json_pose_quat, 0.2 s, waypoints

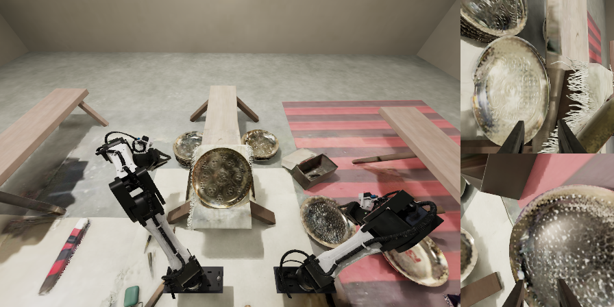R 266 -451 145, 58 26 -77, -43 -71 -56, 30. L 423 357 317, 52 -64 -56, 2 -65 76, 31. Camera -89 77 949, 66 -1 -75, 0 -100 1
{"right": {"position": [0.266, -0.451, 0.145], "rotation": [0.229, -0.891, 0.304, -0.249], "gripper": 0.030}, "left": {"position": [0.423, 0.357, 0.317], "rotation": [0.400, 0.876, 0.120, 0.241], "gripper": 0.031}}

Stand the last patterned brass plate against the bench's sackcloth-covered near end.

{"right": {"position": [0.234, -0.455, 0.141], "rotation": [0.255, -0.883, 0.328, -0.219], "gripper": 0.031}}
